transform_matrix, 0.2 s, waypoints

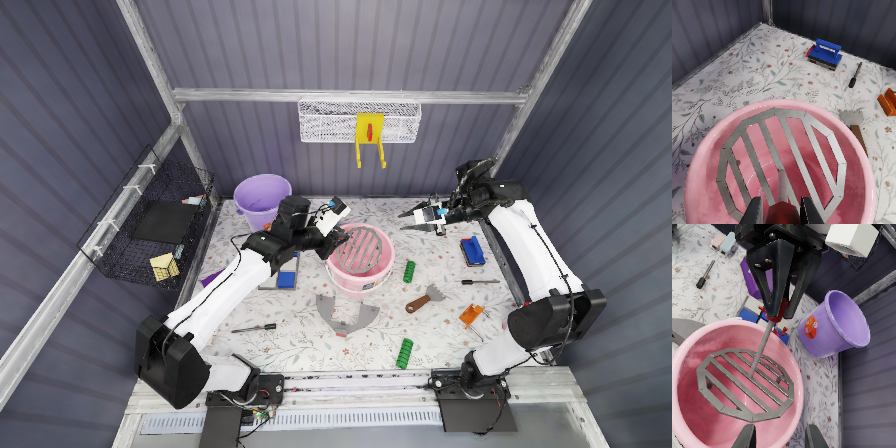R 308 -118 350, 11 89 -44, 80 18 57, 27. L 312 39 293, 45 -76 -48, -85 -52 3, 22. Camera -141 71 878, 64 -2 -76, -2 -100 1
right matrix: -0.587 0.802 0.115 0.308 0.419 0.179 0.890 -0.118 0.693 0.571 -0.440 0.350; gripper: 0.027
left matrix: 0.276 -0.852 0.445 0.312 -0.395 -0.523 -0.755 0.039 0.876 0.033 -0.481 0.293; gripper: 0.022

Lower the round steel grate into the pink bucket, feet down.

right matrix: -0.589 0.799 0.120 0.308 0.419 0.174 0.891 -0.117 0.691 0.575 -0.438 0.351
left matrix: 0.307 -0.860 0.407 0.321 -0.506 -0.510 -0.696 0.019 0.806 0.008 -0.592 0.273; gripper: 0.000
